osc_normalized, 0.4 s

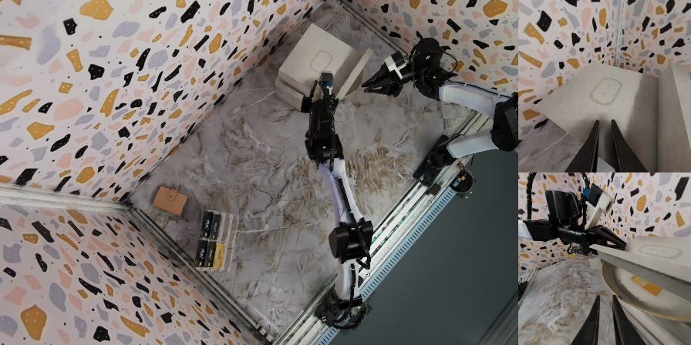R 363 -262 218, 56 83 -8, 81 -56 -20, 17. L 484 -168 233, 52 -80 -32, -84 -55 0, 16. Camera 367 282 1164, 10 -13 -99, -79 -62 0

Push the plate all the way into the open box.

[0.067, 0.027, -0.003, -0.049, -0.030, -0.087, 0.62, 0.000, 0.000, 0.000, 0.000, 0.000, 0.000, 0.66]
